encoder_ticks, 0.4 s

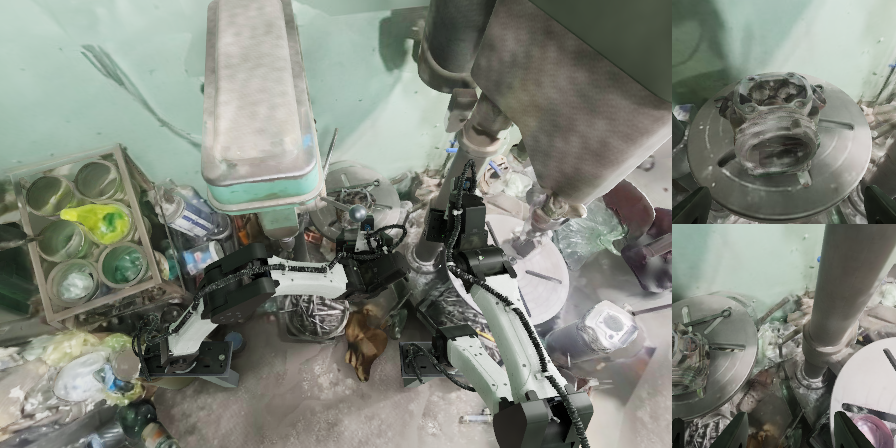R joints 8 49 42 -32 11 11, 286 -299 198, 79 -7 -61, -12 -99 -4, 52. L joints -73 128 86 -8 -65 -47, 296 -117 94, 94 1 -33, 1 -100 0, 93. Camera -148 -45 914, 50 0 -87, 0 -100 1
2143,2604,2531,1687,2170,2177,52,1222,3500,3021,1957,1313,1516,93

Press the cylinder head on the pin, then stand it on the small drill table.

2143,2604,2531,1687,2170,2177,53,1221,3501,3017,1963,1325,1519,94
